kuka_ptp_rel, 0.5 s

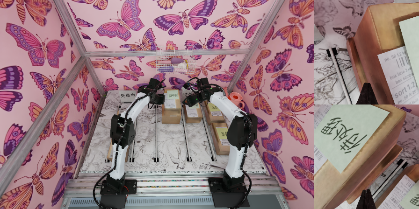R joints 14 116 105 -47 -29 -16, 473 -106 183, 32 58 -75, 66 -71 -26, 0. L joints -24 126 119 -49 13 -11, 495 47 169, 39 -43 -81, -35 -89 30, 0. Camera -98 80 887, 62 0 -78, -1 -100 -1

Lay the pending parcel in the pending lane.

R: PTP_REL {A1 1.85, A2 1.51, A3 2.61, A4 -1.20, A5 1.41, A6 1.53}
L: PTP_REL {A1 -2.48, A2 5.85, A3 10.60, A4 -7.07, A5 -4.07, A6 -7.18}
